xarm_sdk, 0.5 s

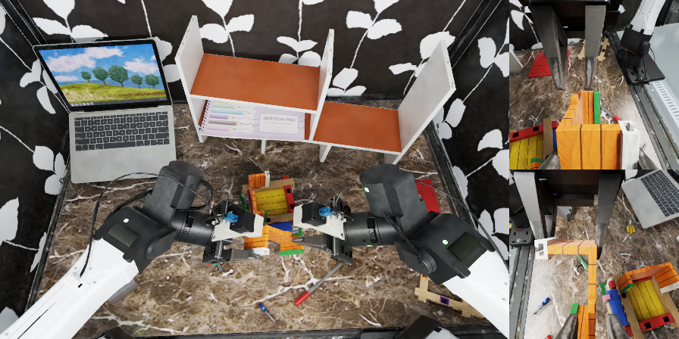R 198 -52 257, 15 81 -56, 99 -14 6, 26. L 187 26 251, -11 -89 -44, -99 15 -6, 51. Camera 22 40 818, 49 -2 -87, -3 -100 1
right.set_servo_cartesian([198.4, -52.3, 256.6, 173.5, -55.6, 87.5])
right.set_gripper_position(228)
left.set_servo_cartesian([187.2, 26.5, 251.1, -172.6, -63.4, -105.0])
left.set_gripper_position(452)

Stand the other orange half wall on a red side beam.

right.set_servo_cartesian([200.1, -42.1, 252.3, 173.2, -55.6, 87.7])
right.set_gripper_position(225)
left.set_servo_cartesian([187.7, 26.7, 251.9, -172.7, -63.1, -104.6])
left.set_gripper_position(319)
